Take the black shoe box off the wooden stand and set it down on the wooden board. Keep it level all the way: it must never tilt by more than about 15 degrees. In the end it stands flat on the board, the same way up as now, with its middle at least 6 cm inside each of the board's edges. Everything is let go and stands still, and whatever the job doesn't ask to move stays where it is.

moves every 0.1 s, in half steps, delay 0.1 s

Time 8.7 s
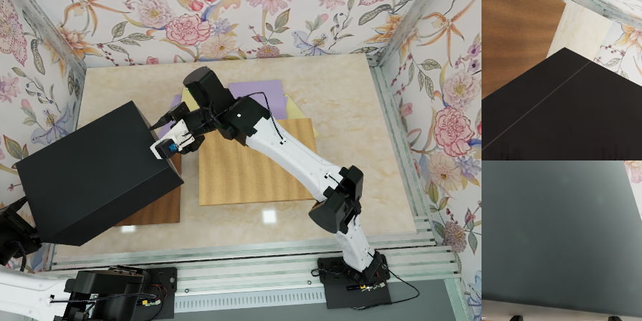C568 R450653324413549490455432559051 L385661282496561579459427555059

R358530345523448525500 L596530507554496461500
R358530343521450525500 L593536521556498459500
R354526340519450529500 L586538534556498459500
R356518343516450531500 L586530550558504459500
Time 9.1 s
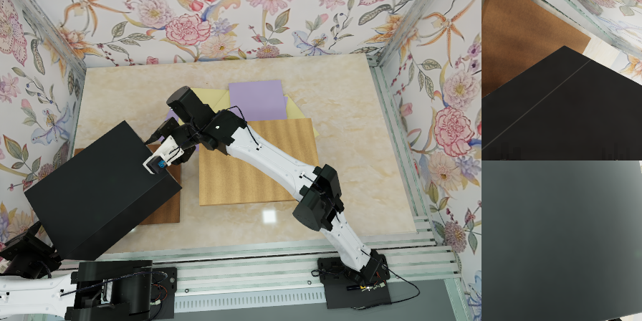C568 R444669324418557493448433553051 L385676274488562578452428550059

R360508341512452535500 L585522562558508459500
R368490335508450536500 L589508571560512459500
R373474327506448540500 L588502573558514459500
R381462320500446540500 L592488573558516459500
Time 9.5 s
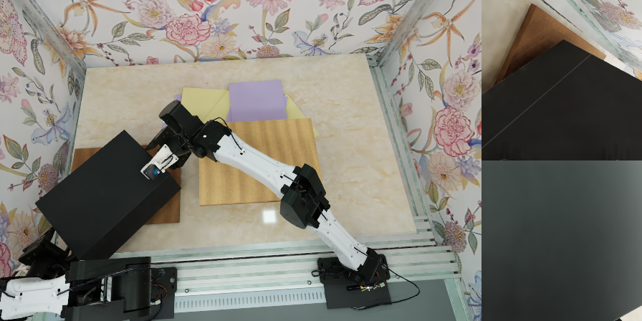C568 R439685328423564501445433551051 L384691273484561577450427547059

R387458314496444540500 L597480571556516459500
R399472327492450532500 L595476563550516458500
R412494339489454523500 L593482555540516458500
R430510374489466513500 L580488544532514466500
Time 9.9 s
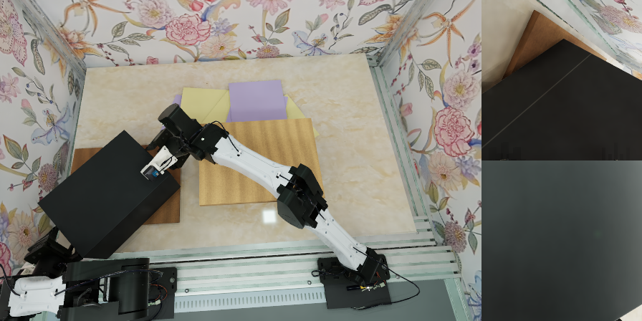C568 R438687329423564504446432549051 L383693274483559579451425545059

R446526413494478506500 L564496535523512473500
R464530450498488502500 L547500524517508481500
R481534487502500498500 L529502515511506489500
R498524506504504496500 L520496499506504492500
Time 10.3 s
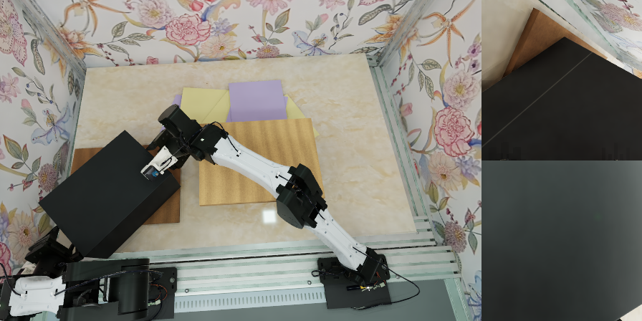C568 R438688330424564505446432550051 L384693274483559579452425545059

R513514525506508494500 L513488483504504496500
R511516523506508496500 L515488485504504496500
R509516520504506496500 L514492493502506500500
R509516518504506496500 L518498505502508500500
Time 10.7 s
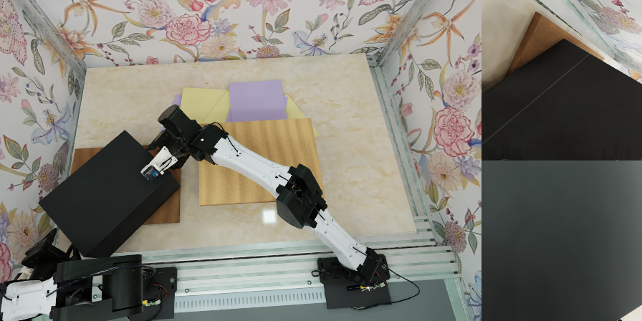C568 R439689330424565505446432550051 L383691272483558580450425544059

R507508520506506498500 L518500507502506498500
R505508518506506498500 L514500505
R505508518506506496500 L512500505
R503506514506506498500 L510502505
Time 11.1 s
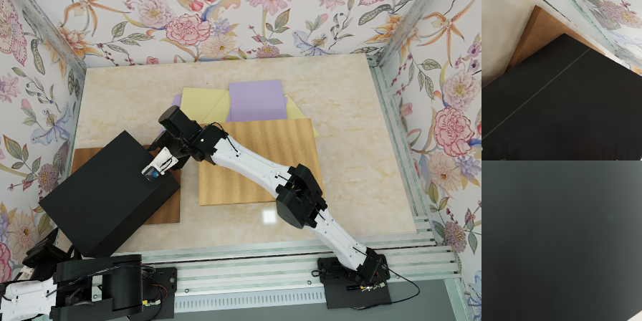C568 R439690330425566506445433550051 L385691272485557580451425544059

R501504512 L508502502
R502504508 L506502502
R500496506 L504502502
R500494504 L504502502
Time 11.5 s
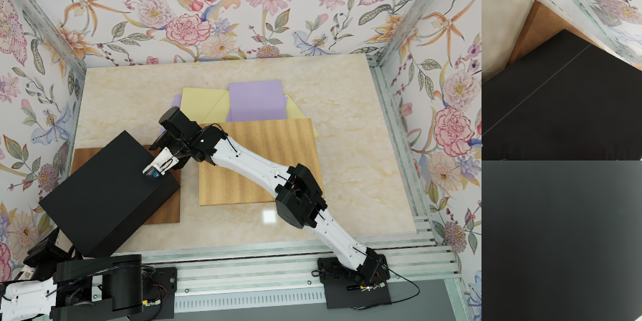C568 R439691331426566508446433550051 L385691272486557581451425545059

R500494502
R500494500
R500494500
R500494500
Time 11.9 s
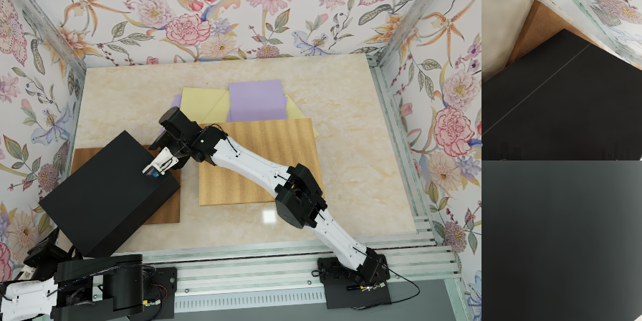C568 R439691332425566509446432550051 L385691272486557581452425545059

R500494500
R500494500
R500494500
R500494500
R495476512508504504540 L498488492500500500533
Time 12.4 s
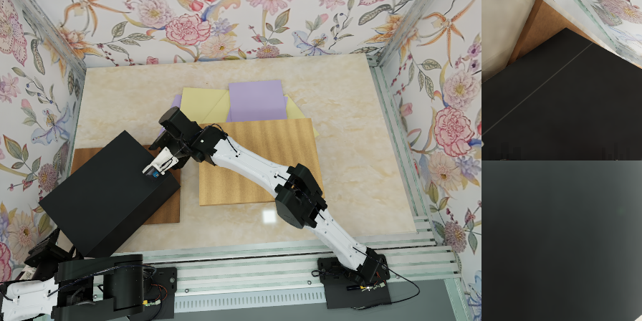C568 R439691332425566509446432550051 L385691272486557581451425544059

R491458524518508507540 L497476484500500500533
R486440531526512509529 L499452476500502502522
R482422535531516514510 L499432472
R480408537533516518500 L505424474
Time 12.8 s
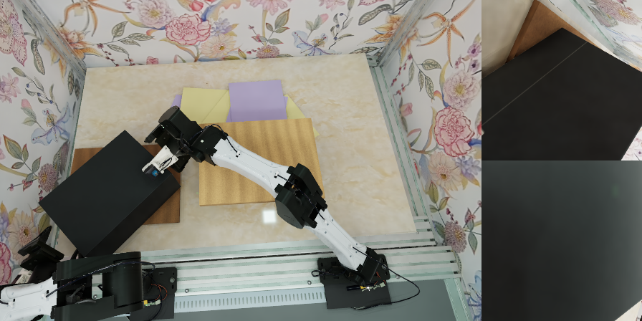C568 R439690335426565515448430548090 L385687270484557581451425544091

R480400537535516520500 L513424479
R480402531533516520500 L519440485502506494500
R481408525533516518500 L518454491502506494500
R483430515523510513500 L516474497500504494500
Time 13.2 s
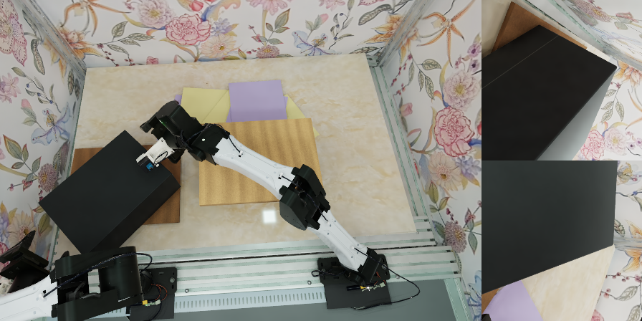C568 R438680340424557530456420541091 L384676266483557581453424544091

R488450509515506511500 L512484499500504494500
R492466504510504508500 L506490498
R492470502508502506500 L502492496
R492474500508502506500 L500494496
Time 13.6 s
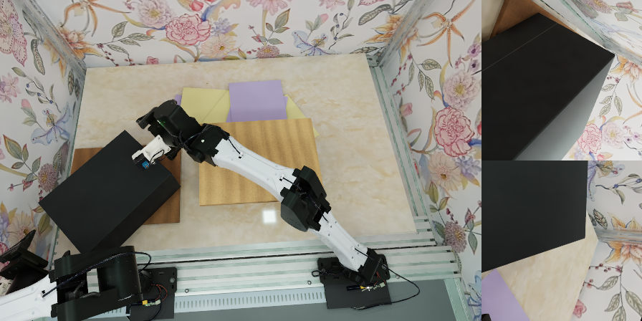C568 R437675342423553536460416537091 L386675266486556581451425544091

R494476498506500504500 L498494496
R494476498506500504500 L498496496
R494482496 L498498496
R496488498
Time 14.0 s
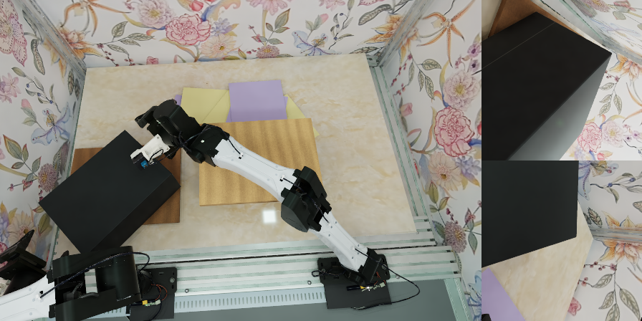C568 R436674342423551537461415536091 L386674266486556581452424544091

R498492500
R500496502
hold
hold
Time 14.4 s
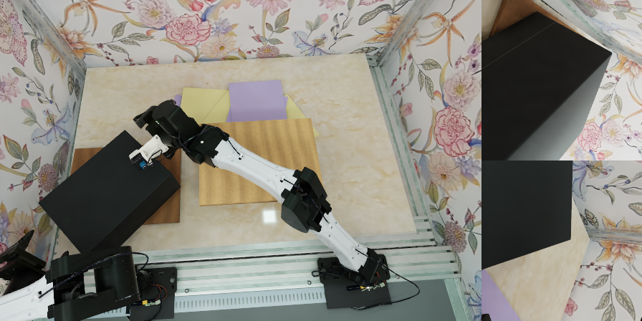C568 R436673342422550538462415535091 L386674266486557581451425544091

hold
hold
hold
R502504500
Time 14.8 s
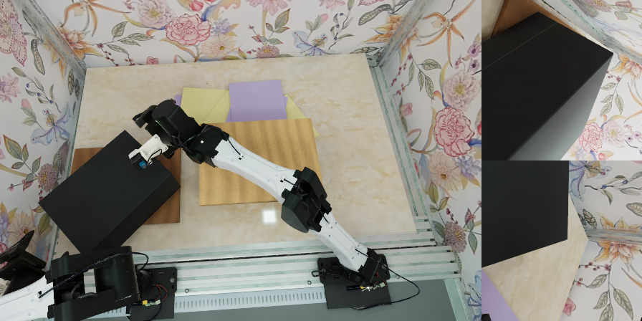C568 R436672342422550538462414534091 L386674266486557581451425545091

R500504500
R500504500
R500504500
R502506500
R500506500
R500506500
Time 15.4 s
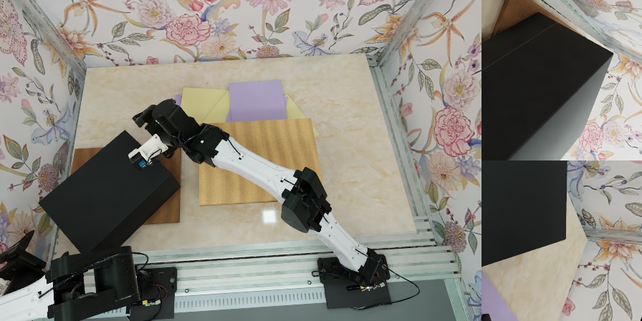C568 R436672342422550538462414534091 L386674266486557581451425545091

R500506500
R500506500
R502506500
R500506498
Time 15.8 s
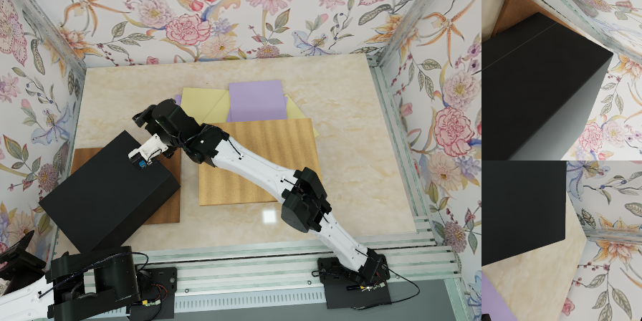C568 R436671342422549538462414534091 L386674266486557581451425545091

R500508500
R500506500
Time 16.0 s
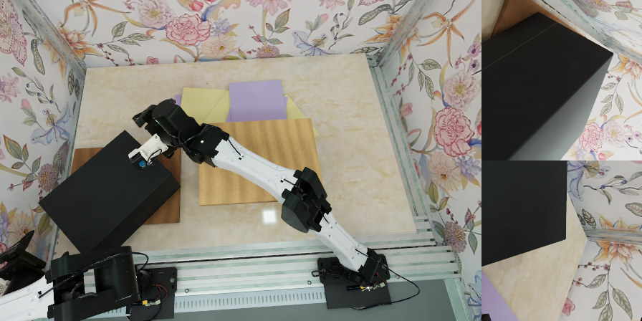C568 R436672342422550538462414534091 L386674266486557581451425545091

done
